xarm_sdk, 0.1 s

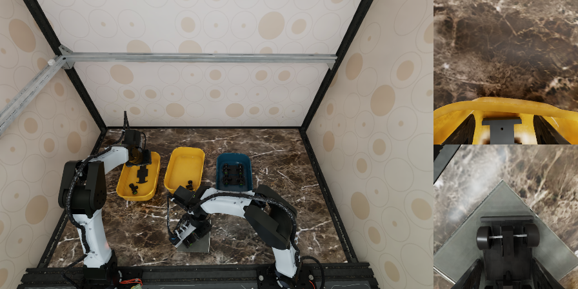R 152 27 18, -17 19 -97, 74 68 0, 55. L 493 295 36, 48 6 -88, 15 -99 2, 64. Camera -116 -44 866, 65 -2 -76, -2 -100 2
right.set_servo_cartesian([152.4, 27.0, 18.2, -180.0, -14.7, 132.6])
right.set_gripper_position(505)
left.set_servo_cartesian([493.4, 295.3, 36.1, 178.9, -28.9, 9.0])
left.set_gripper_position(585)

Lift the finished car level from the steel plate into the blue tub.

right.set_servo_cartesian([153.4, 26.0, 8.0, -180.4, -13.9, 132.8])
right.set_gripper_position(435)
left.set_servo_cartesian([483.9, 296.3, 20.6, 179.3, -26.5, 8.8])
left.set_gripper_position(581)
